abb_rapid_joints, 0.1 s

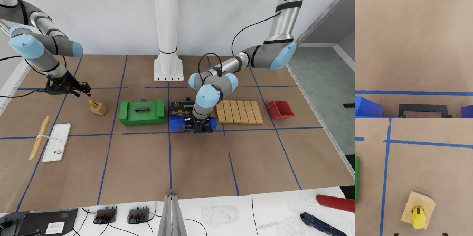R joints 59 -94 123 -92 126 37, 412 -502 202, 0 1 -100, 7 -100 -1, 59. L joints -48 -143 -78 -84 -121 -53, 614 145 167, 0 1 -100, 0 -100 -1, 52. Camera 856 -3 807, -42 7 -91, 6 100 5
T_ROB_R: MoveAbsJ [59.2,-93.8,122.9,-91.9,126.1,36.7], vmax, fine, tool0;
T_ROB_R: g_MoveTo 58.6;
T_ROB_L: MoveAbsJ [-48.5,-142.7,-78.2,-83.7,-121.1,-52.5], vmax, fine, tool0;
T_ROB_L: g_MoveTo 51.6;

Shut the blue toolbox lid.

T_ROB_R: g_MoveTo 57.8;
T_ROB_L: g_MoveTo 11.7;
